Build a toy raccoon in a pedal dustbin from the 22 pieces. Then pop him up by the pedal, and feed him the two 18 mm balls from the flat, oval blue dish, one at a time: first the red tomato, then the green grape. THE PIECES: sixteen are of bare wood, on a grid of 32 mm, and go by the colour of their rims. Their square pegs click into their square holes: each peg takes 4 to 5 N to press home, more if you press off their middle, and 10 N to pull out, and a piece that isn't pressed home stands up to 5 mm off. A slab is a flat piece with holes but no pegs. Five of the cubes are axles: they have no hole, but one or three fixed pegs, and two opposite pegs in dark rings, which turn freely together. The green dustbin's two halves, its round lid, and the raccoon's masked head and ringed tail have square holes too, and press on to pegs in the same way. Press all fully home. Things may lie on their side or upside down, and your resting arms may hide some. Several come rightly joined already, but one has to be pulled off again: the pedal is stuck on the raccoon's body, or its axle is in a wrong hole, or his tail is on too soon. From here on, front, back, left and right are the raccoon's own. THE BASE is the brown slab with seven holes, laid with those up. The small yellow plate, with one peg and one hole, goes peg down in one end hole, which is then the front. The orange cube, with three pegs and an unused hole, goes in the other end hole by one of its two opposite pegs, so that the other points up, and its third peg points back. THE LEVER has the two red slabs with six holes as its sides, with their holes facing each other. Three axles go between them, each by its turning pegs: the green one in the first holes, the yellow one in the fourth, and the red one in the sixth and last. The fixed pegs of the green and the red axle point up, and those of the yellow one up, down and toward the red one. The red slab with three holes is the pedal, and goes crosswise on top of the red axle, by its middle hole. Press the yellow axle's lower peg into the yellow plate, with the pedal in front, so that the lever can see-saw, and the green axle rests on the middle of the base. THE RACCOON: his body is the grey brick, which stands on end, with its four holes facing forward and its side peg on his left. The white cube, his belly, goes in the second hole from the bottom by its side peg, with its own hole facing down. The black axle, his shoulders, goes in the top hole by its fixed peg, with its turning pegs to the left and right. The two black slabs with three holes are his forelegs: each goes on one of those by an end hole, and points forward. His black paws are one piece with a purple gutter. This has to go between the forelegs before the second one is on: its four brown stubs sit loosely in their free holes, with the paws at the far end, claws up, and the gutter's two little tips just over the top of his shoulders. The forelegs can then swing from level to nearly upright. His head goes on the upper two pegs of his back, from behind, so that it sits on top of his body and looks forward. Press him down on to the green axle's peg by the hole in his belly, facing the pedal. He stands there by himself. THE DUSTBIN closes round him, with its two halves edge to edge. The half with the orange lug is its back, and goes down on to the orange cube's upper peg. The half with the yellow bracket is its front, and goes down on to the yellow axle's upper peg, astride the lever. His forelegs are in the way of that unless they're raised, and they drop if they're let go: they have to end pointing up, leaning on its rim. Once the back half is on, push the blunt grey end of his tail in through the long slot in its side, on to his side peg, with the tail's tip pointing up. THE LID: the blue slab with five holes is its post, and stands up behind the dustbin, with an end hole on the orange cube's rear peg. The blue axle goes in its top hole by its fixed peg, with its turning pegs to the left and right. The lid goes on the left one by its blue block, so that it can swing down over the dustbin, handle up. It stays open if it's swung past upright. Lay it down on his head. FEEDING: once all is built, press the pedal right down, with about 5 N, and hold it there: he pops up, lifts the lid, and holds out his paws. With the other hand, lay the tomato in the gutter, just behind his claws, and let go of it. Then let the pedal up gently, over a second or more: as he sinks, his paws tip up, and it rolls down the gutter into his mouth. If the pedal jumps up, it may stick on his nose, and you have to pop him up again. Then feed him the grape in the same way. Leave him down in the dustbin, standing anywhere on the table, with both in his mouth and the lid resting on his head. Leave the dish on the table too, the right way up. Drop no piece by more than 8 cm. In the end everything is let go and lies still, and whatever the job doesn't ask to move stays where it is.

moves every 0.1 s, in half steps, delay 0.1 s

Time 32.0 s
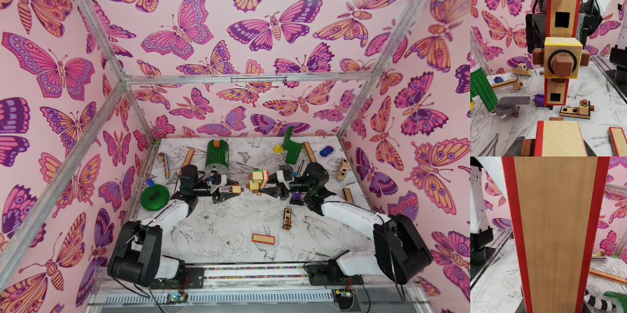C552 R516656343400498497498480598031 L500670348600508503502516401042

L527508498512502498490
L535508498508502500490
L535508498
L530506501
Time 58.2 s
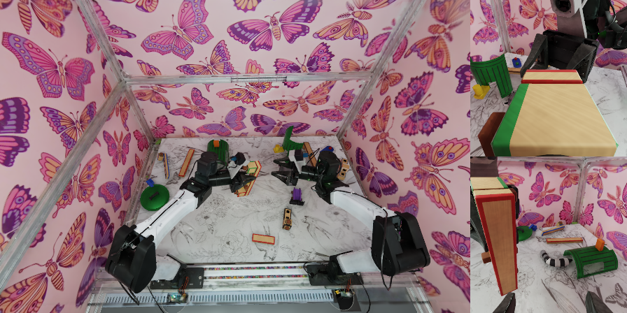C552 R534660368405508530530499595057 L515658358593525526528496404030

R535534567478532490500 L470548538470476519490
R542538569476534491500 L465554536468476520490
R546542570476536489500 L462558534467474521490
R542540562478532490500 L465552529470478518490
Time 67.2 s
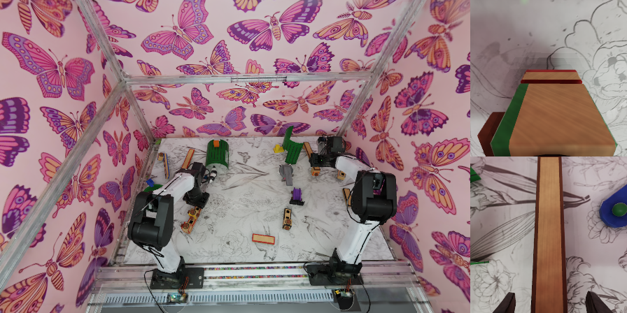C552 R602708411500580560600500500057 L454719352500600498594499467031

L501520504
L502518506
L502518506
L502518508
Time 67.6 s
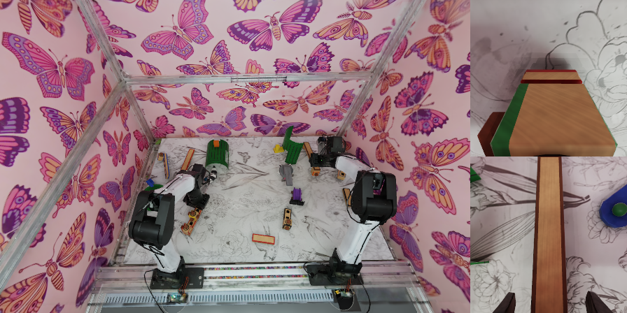C552 R602708411500580560600500500057 L454721352500600497594499467031

L502516506
L502516506
L502520506
L500500500500500500490
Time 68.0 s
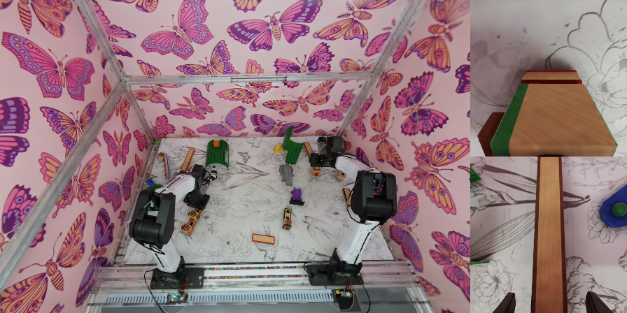C552 R602708411500580560600500500057 L454722352500600497594499467031

hold
L500498500
hold
L501500502502500499522
L501500504502500499522
L501500504502500499519
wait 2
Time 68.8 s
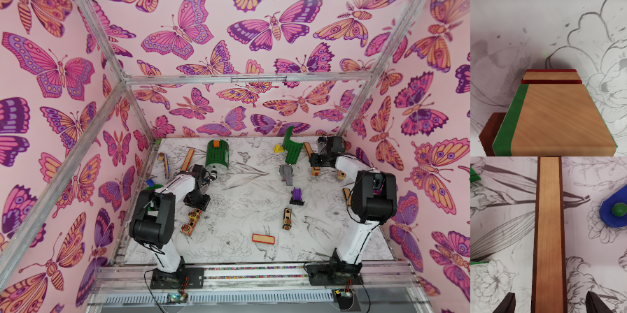C552 R602708411500580560600500500057 L454722352500600497594499467051

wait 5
R497512509
R493522519
R494524523502500499500
R496524522
R495518518
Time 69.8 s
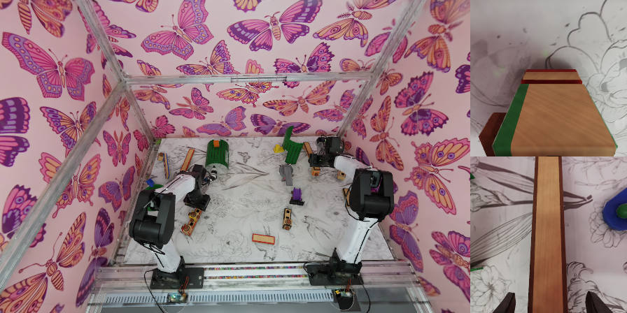C552 R603711412500581559600500500057 L454722352500600497594499467051

R496512520
R495510518
R494506514
R493508512
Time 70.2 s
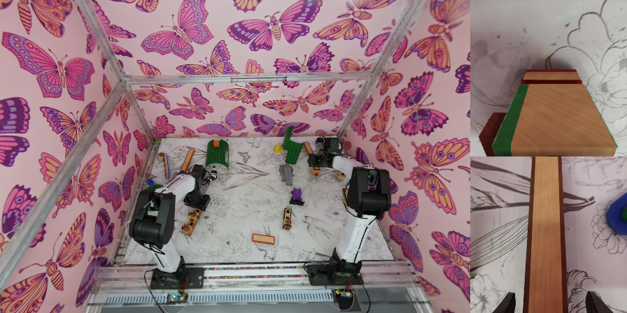C552 R603714415500580560600500500057 L454722352500600497594499467051

R494510514
R492512515
R493510511
R492504507
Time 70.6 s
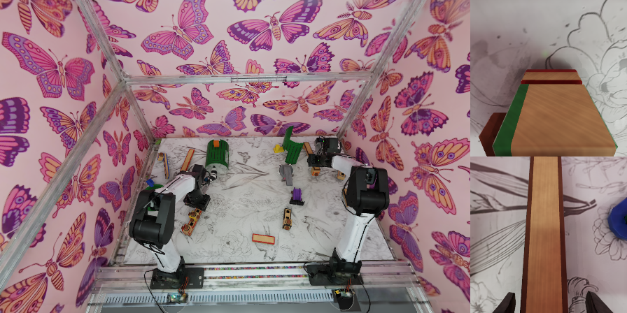C552 R603716416500580560600500500057 L454722352500600497594499467051

R491500505
R491498505
R491500505
R490500503
R493500504
R492500502
R492500502
R492500502
R492500502
R492500502
R492500502
R494500502
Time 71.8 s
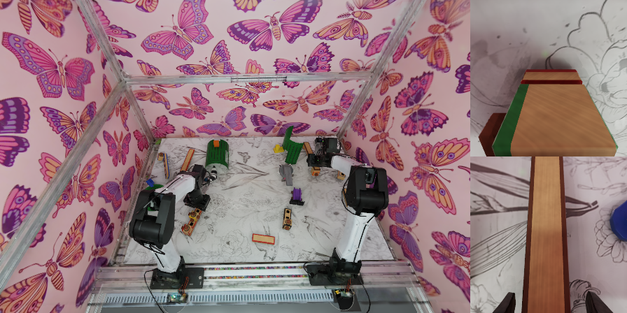C552 R603716417500580560600499500057 L454722352500600497594499467051

hold
hold
hold
hold
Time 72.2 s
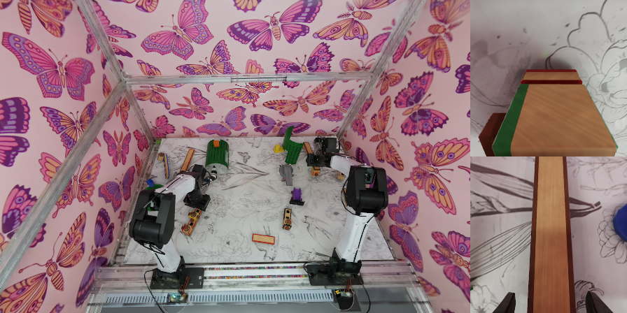C552 R602716417500580560600500500057 L454722352500600497594499467051

R502502499500500500460
R502500499500500500460
R500500500500500500461
R502500499500500500470
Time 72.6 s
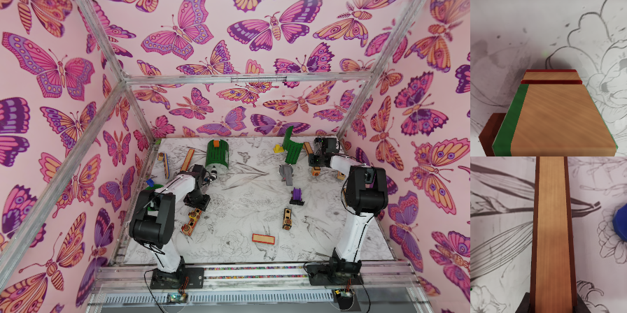C552 R602716417500580560600500500031 L454722352500600497594499467051

R500500500500500500470
R500500500500500500470
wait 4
R500476500501502504490 L500470500500500500506
R498452499 L501440502500500500506
R492418494505506509490 L510410520511508496500
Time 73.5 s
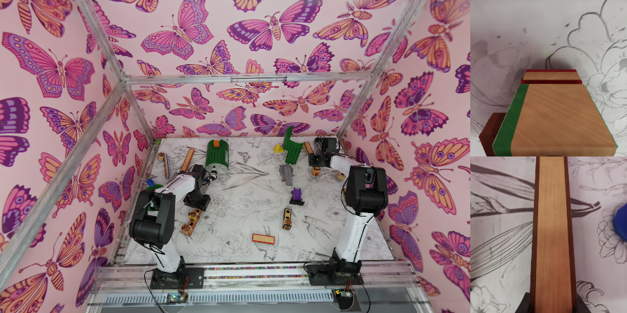C552 R602716417500580560600500499031 L454721352500600497594499467055

R488386489508508514490 L521388535520514492500
R483368480512512519490 L527406540524520490500
R477352480517512522490 L529434539524524490500
R475354478520512523490 L529458535522526491500
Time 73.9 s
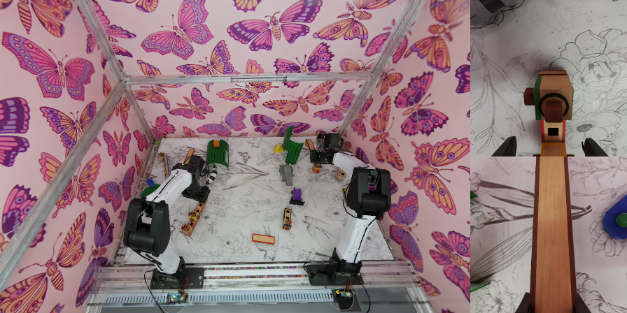C552 R602707416500579561600505494031 L456707357503600507593500464057

R470366471517512528490 L535464539526526490500
R468378464516512531490 L539456551533528490500
R467384460514512533490 L540452557536528489500
R466384456514512533490 L541450559538528488500
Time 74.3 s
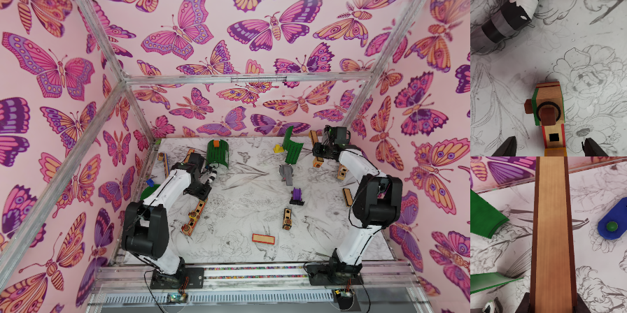C552 R599690414496574567598517487031 L458704361507599516589501455057

R466388450515512535490 L543448560538528488500
R465394446513512536490 L543444558539528490500
R465400440513512536490 L545442557539528490500
R466408435511512536490 L545436557541528492500
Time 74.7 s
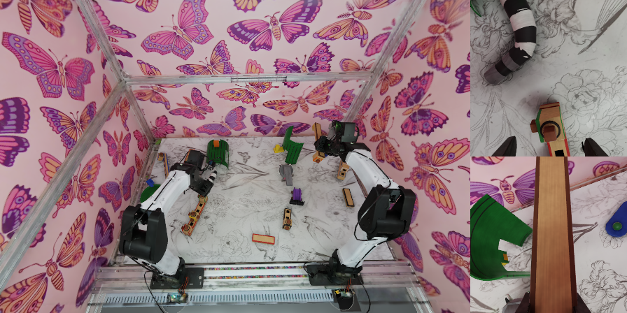C552 R595674410491567574593533481031 L462699367512595528584505447057

R465418433509510537490 L544434556541528492500
R464420431507508538490 L544430556543528491500
R466420429507508538490 L544426556544528493500
R466424429507508538490 L543426552544528493500
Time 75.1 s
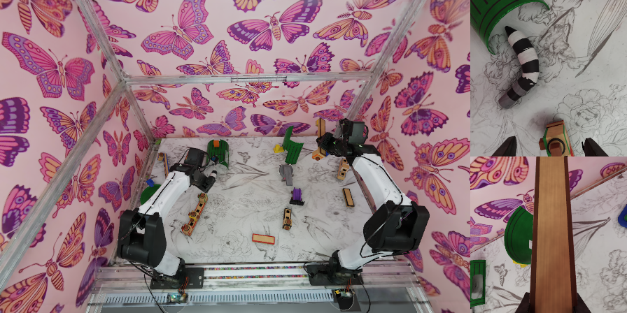C552 R591661402486561578585548477031 L465694372518590540579511440057

R457418415509506543490 L548416554548530494500
R450414404509504550490 L550404556554534492500
R442426400504500549490 L551400551555534494500
R438438406502494547490 L550398547555532494500
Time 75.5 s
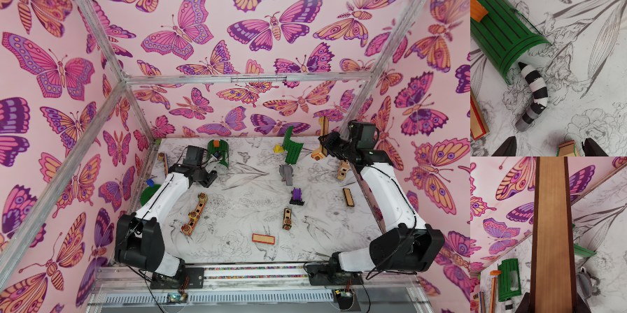C552 R587651394480555581574563476031 L468687377524583551573519435057

R442460419500492542490 L546408540549528496500
R437484423493484540490 L545408537547528498500
R429494425491480538490 L544404535549528497500
R433496432493478531490 L542408529546524499500
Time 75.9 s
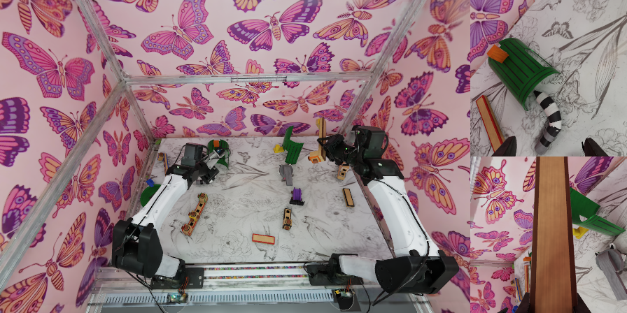C552 R578642382466547582558579478031 L473677382531571563565533431057

R428496430493474531490 L544400526549526497500
R427498426493472531490 L543394525552526499500
R435500432494474527490 L540402521547524498500
R432500429492470528490 L543400516549524497500
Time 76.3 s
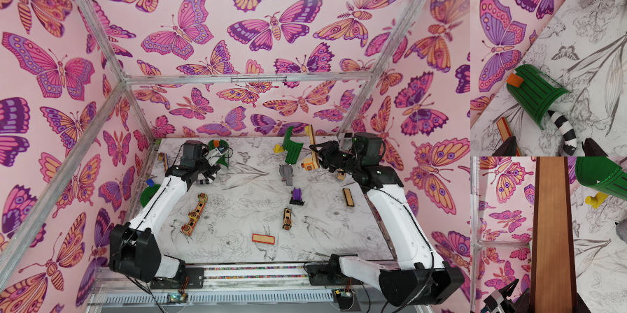C552 R568643373451545575548585479031 L476668385537560571558545432057

R432500427492468528490 L548398513551526497500
R440500433492470523490 L545408509547524498500
R439502424493468525490 L556418504547528498500
R438500421491466526490 L566428497549532496500
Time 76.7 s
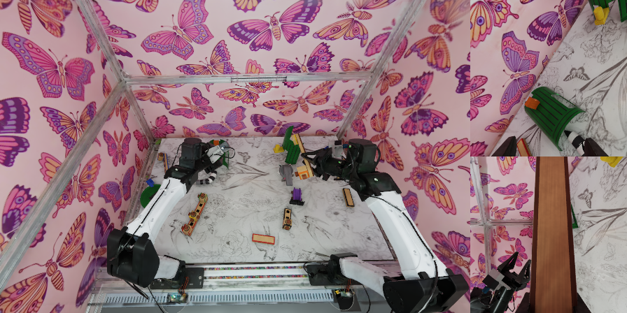C552 R559645366439544566541589479031 L480659387543549576553555435057

R449498430494472521490 L560440496543530495500
R451494429494472523490 L571448487544534493500
R454496426492470523490 L583448479546538492500
R453500420491468524490 L598456464549546489500
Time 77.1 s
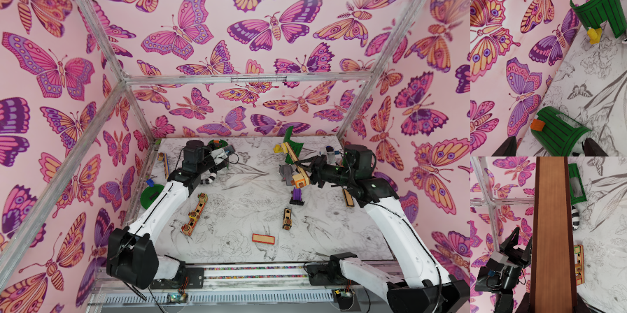C552 R551647357426541554534591477031 L488657386553537576545564438057

R452496418491468524490 L601454455551548489500
R460494424492470521490 L593452449555548487500
R466492429494472521490 L591450441556548485500
R473492439497476518490 L584450433556548485500
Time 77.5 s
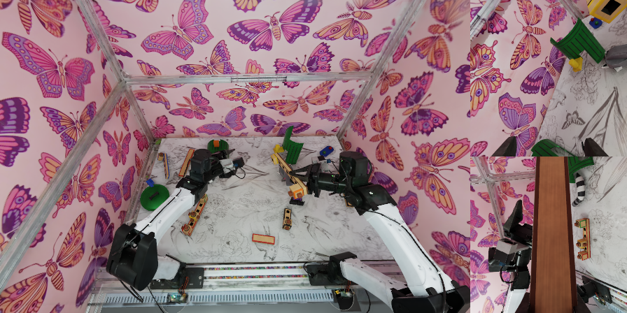C552 R544648347416537541528592473031 L501658379570524567533572440057

R476494442496478516490 L580452425556548485500
R485492457500482513490 L558450445546536488500
R488492462501484510490 L551454441546534486500
R489492464503486510490 L550460432546534486500
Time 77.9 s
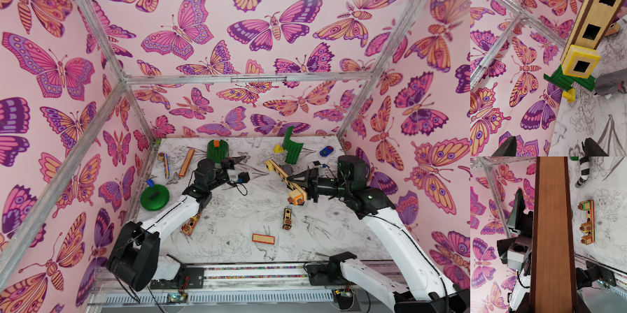C552 R542648342412534533525592471031 L510658370582512556526580446057

R490494467502488508490 L550474418546538488500
R493494471504490507490 L549476414545538488500
R497492478506492506490 L540472419544534487500
R498492480506492506490 L533474423542532487500
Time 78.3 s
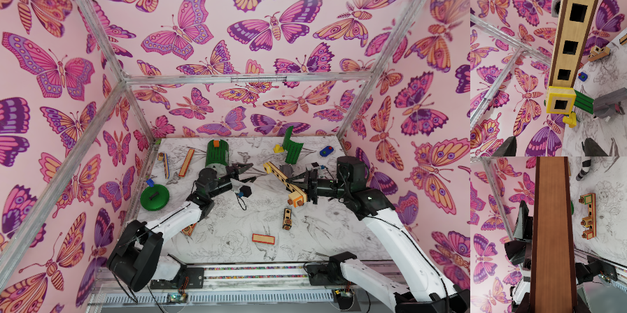C552 R540648340411533530524592470031 L516657360590500544522586455057

R498492480507492504490 L523476445534522489500
R499492482507494504490 L523476453531520491500
R499492482507494504490 L525476457529518491500
R499492482507494504490 L526482461523516493500
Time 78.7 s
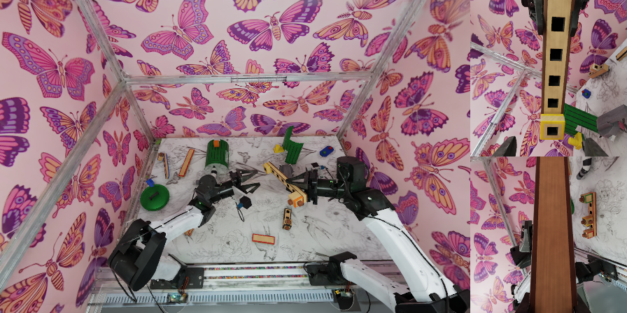C552 R540648340410533529524592470031 L519656351595491531520591465057

R499492482507494504490 L526486469519512494500
R499492482507494504490 L527486477515510493500
R499492482507494504490 L528488483513508494500
R499494484506494505490 L527486486513506494500
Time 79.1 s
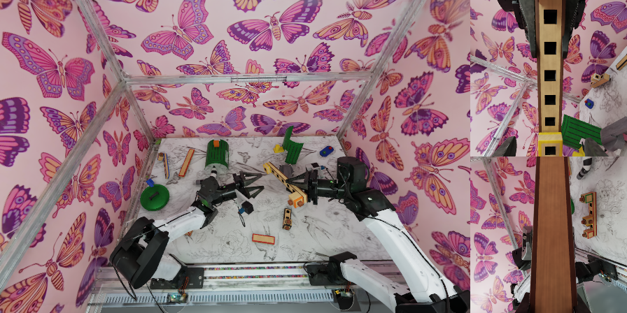C552 R540648339410532529524593471031 L523656347596489526519593468057

R499496490505494503490 L520482490513506494500
R499500496 L519478494513504494500
L520476498513502494500
L525474499513502494500
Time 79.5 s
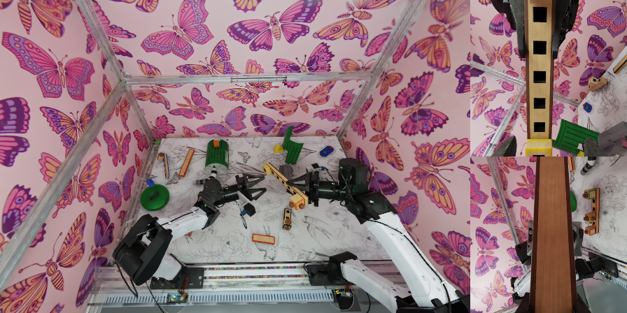C552 R540647337409530528523593473031 L525657346597489523518593469057

L521470500513502494500
L515470502510500493500
L511472503510500493500
L511474501508500493500
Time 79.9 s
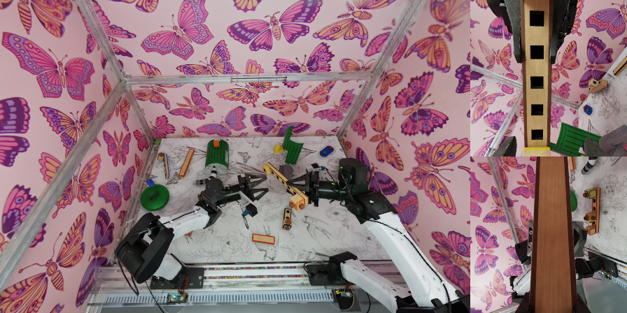C552 R540647337409530528523594473031 L526657345597489522518594470057

L511476501508500493500
L511474501508500493500
L509474501508500493500
L509474501508500493500
L509474501508500493500
L509474501508500493500
L509474501508500493500
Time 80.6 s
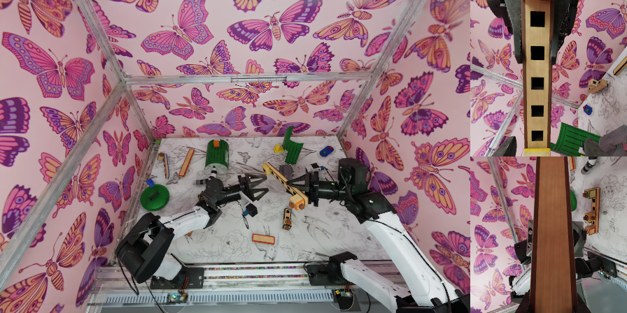C552 R540647337409530527523594474031 L527656345597489522518594470057

L509478501509500495500
L506486500507500496500
L502494501
hold
